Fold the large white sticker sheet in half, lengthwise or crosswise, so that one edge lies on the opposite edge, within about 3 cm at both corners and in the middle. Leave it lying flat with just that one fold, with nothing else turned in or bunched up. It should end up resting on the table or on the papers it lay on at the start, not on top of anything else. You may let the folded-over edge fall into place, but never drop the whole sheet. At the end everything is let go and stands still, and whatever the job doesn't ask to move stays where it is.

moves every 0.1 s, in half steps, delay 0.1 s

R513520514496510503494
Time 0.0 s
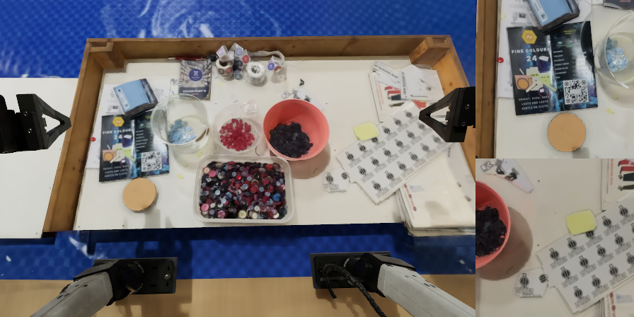C574 R586575290500588548600498503094 L423575283500588547600498504094

R527538528491518506494
R548574554483534509486
R566600573478548514489
R576622586476558514482
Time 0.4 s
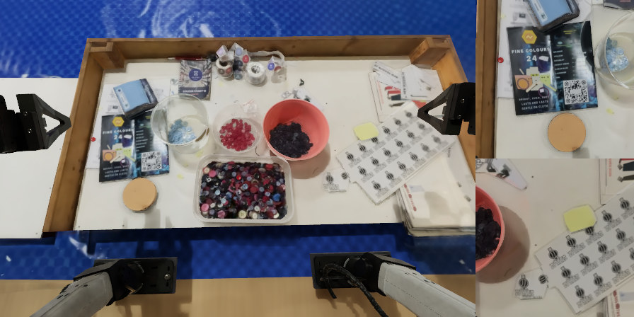C574 R590581294501591542600501495081 L423575283500588547600498504094

R583628591476564514487
R583630589478568514481
R580634585478570512487
R575632580480570512482
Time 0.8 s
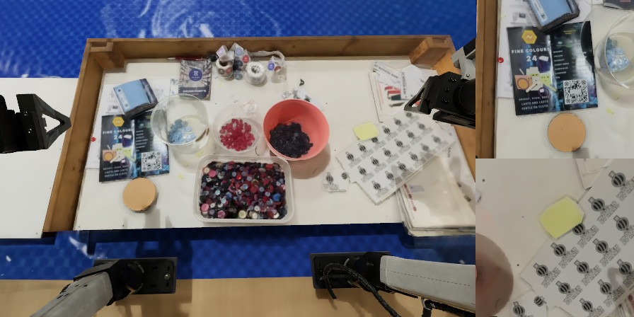C574 R601604306503597524593506465057 L423575283500588547600498504094

R571624579481570509488
R563614568483566509486
R557610557483562507492
R544596539485554507500
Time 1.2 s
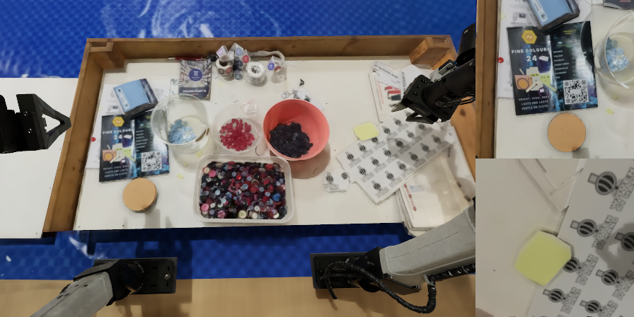C574 R611627317501600509577505437037 L423575283500588547600498504094

R534586528485548505500
R523564516487538504500
R518550511489532504500
R513534504490522502500
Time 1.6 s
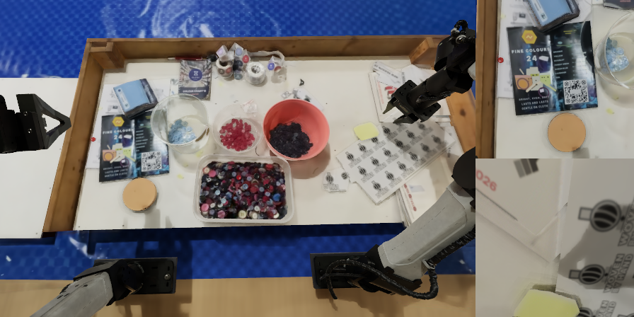C574 R615641323499600503562503422035 L423575283500588547600498504094

R510524498492516501500
R505514495494512501500
R505510493494508501500
R505508493494506501500
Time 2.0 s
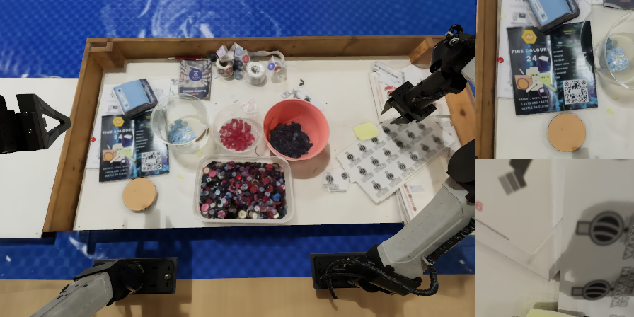C574 R616644324498600502557502418035 L423575283500588547600498504094

R505508493494504501500
R505508493494504501500
R505508493494504501500
R503508493494504501500
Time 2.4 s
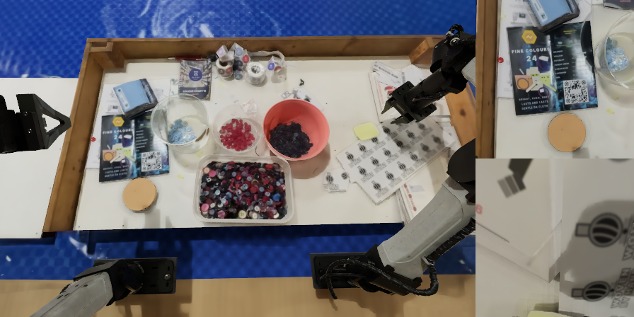C574 R616644324499600502556502417035 L423575283500588547600498504094

R500506490494502501500
R498504490494502501500
R496500491
R499500492
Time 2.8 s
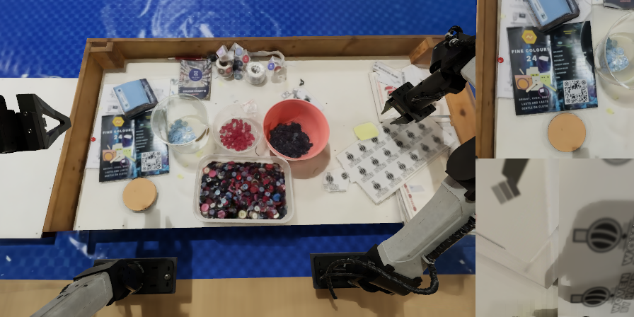C574 R617645324498600501555502417035 L423575283500588547600498504094

R499500494
hold
hold
hold
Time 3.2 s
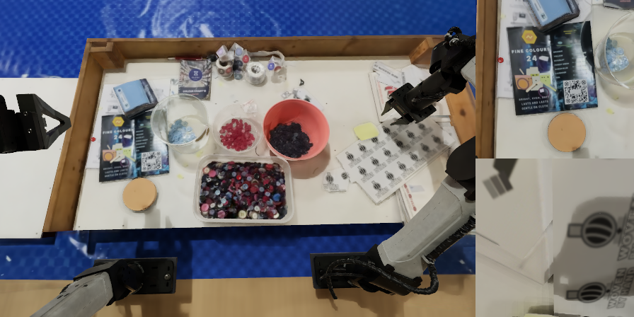C574 R617645323498600499555501416035 L423575283500588547600498504094

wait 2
R500506500
R500512500
R500518498
R500524498
R500530498
R500534500
R500536500
R500532500
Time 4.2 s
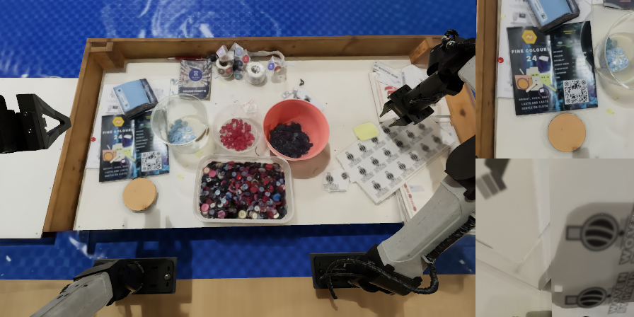C574 R616647323498600499555500416035 L423575283500588547600498504094

R500532500
R500532502
R500534502
R500536502
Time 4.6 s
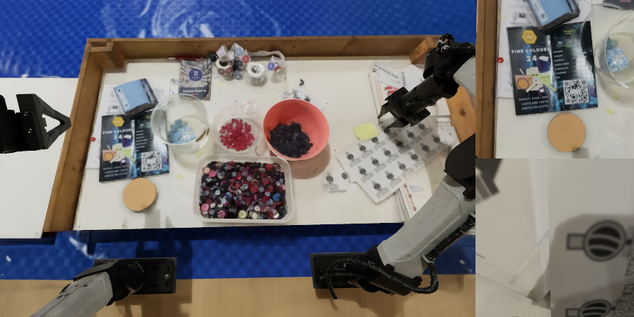C574 R616649323498600499555500416035 L423575283500588547600498504094

R500536502
R500534502
R500536500
R500540500
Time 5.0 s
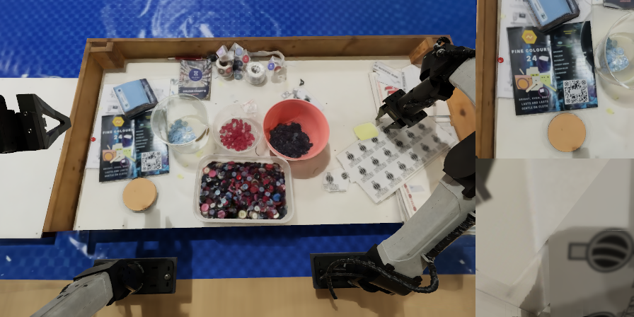C574 R616651323498600499555500416035 L423575283500588547600498504094

R500500500
R500500500
hold
R501502504
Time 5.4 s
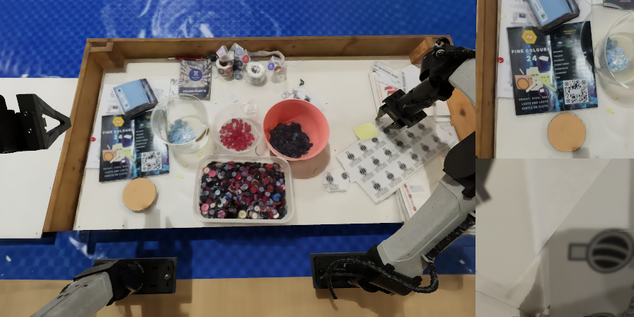C574 R616651323498600499555500416035 L423575283500588547600498504094

R501504504502500500465
R501504504502500500465
R499504506504500501486
R497506505502500502492
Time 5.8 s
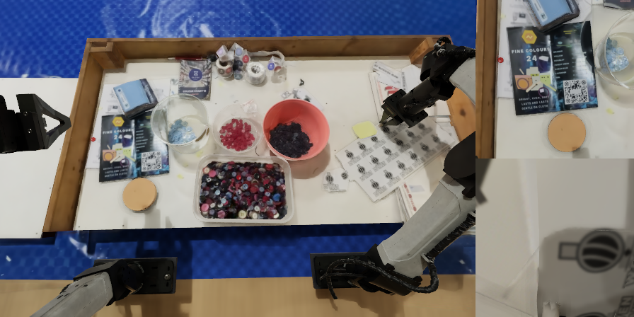C574 R617651322499600498555499416008 L423575283500588547600498504094

R497506505502500502492
R497506505502500502492
R497506505
R496506503
R496506501
R498506498
R498504498
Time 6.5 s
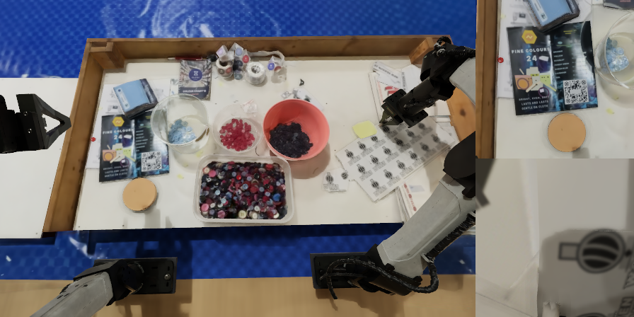C574 R617651323499600499555499416008 L423575283500588547600498504094

R498504498
R498504498
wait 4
R498490498
R498476498
R501456496
R503436495
R508410488
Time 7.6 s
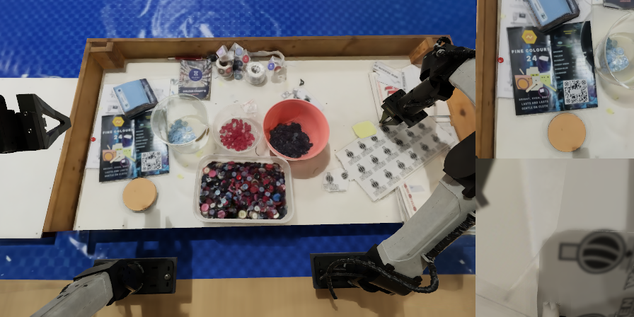C574 R617651323499600499555500416008 L423575283500588547600498504094

R513390481
R522372466
R528356452
R539346432
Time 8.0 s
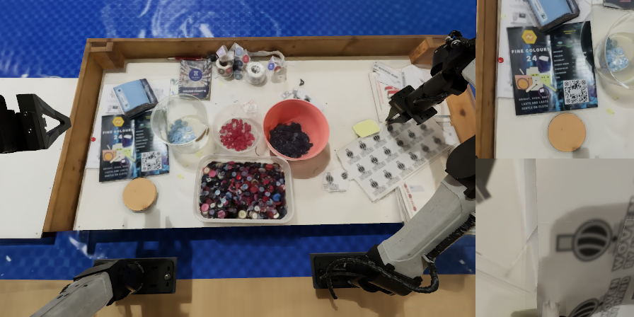C574 R619645321497600496553499415008 L423575283500588547600498504094

R544340419507494495492
R550362404507494495492
R550394393505492495492
R545446388500490498492
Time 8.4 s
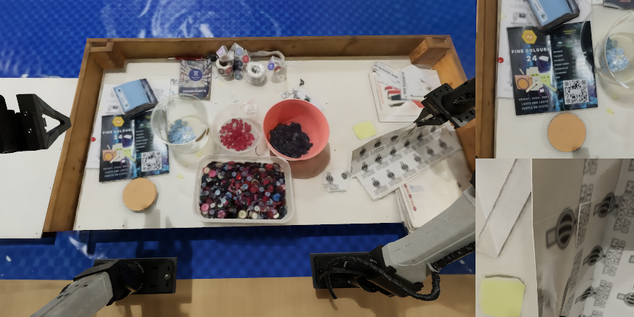C574 R628630311498600499551500414008 L423575283500588547600498504094

R540482395500488498492
R538508416503488495492
R538520438509488492492
R536522465514488487492
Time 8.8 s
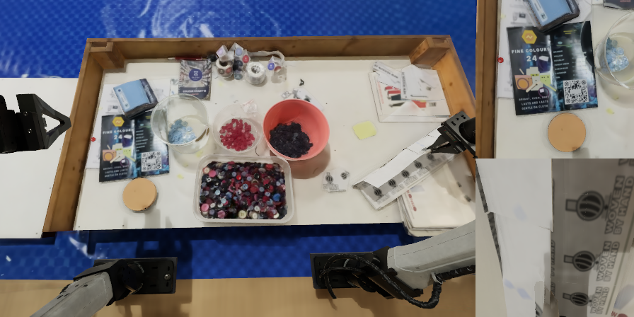C574 R633635293492599493550497414008 L423575283500588547600498504094

R535522481516488485492
R532512496516488485492
R527512503514490485492
R524504508512492486492
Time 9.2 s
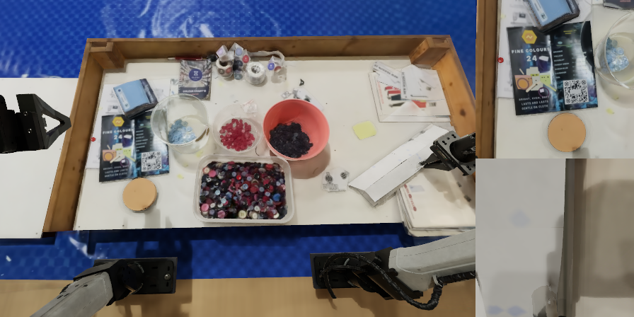C574 R636645287493600494552499414008 L423575283500588547600498504094

R521500506510492488492
R519488507508494490492
R519482505508494490492
R514480501506496491492
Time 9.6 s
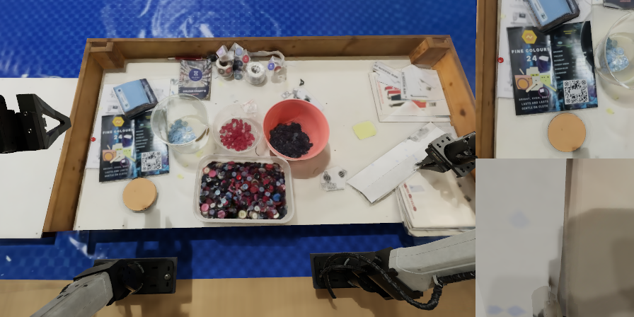C574 R636649287494600496553500415008 L423575283500588547600498504094

R514478501505496493492
R514478501505496493492
R514476501505496493492
R513476502505496493492
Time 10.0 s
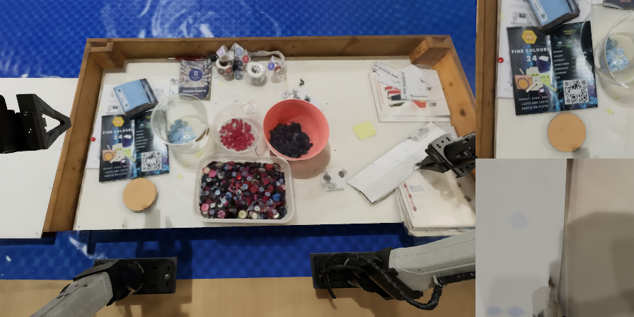C574 R637649287494600497553500415008 L423575283500588547600498504094

R511478502503496493492
R509480503503498493492
R504482501
R504484501
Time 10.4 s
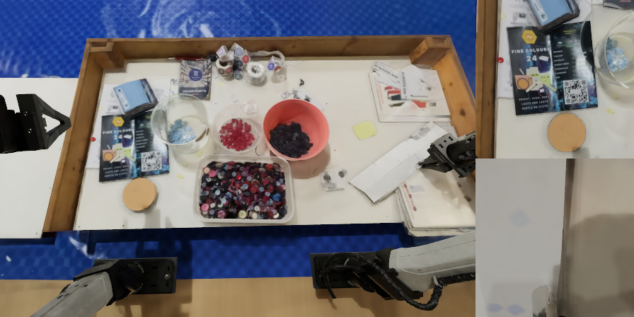C574 R638648288496600499554501416008 L423575283500588547600498504094

R502490500
R500496500
hold
hold
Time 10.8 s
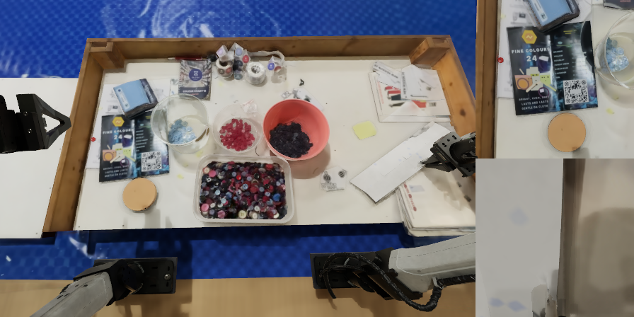C574 R639646288498600500554501416008 L423575283500588547600498504094

hold
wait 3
R500500498500500500516
R500500498500500500516
R500500498500500500513
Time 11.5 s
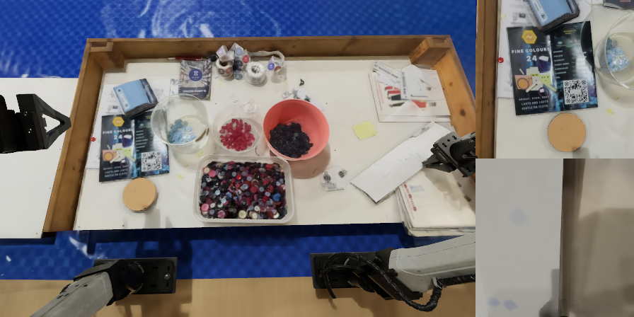C574 R639646288498600500554501416016 L423575283500588547600498504094

hold
hold
hold
R498482500
